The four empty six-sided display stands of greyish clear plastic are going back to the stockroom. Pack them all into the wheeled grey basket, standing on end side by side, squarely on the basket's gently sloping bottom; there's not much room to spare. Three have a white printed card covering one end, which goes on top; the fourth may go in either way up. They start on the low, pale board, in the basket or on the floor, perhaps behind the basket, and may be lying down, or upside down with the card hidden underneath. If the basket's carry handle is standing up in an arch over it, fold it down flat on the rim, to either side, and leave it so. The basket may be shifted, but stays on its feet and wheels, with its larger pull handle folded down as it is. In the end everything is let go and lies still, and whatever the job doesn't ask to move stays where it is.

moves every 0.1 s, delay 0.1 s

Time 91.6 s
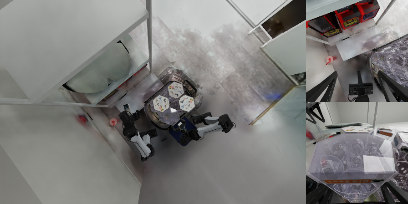C587 R551767225436523574577509563094 L459742245489589544596498528094

R500501498
R502502498499500499500
R504502497
R505501496
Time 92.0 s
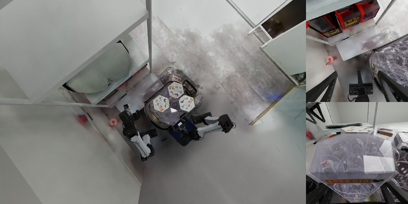C587 R552768225436524573577508564094 L459742245489589544596498528094

R506499495
R506497495
R506494495
R505493495
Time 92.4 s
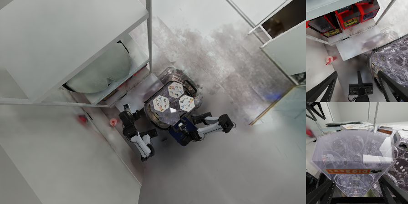C587 R553769223436525573576508564094 L459742245489589544596498528094

R505493495
R506493495
R506495495
R506495496
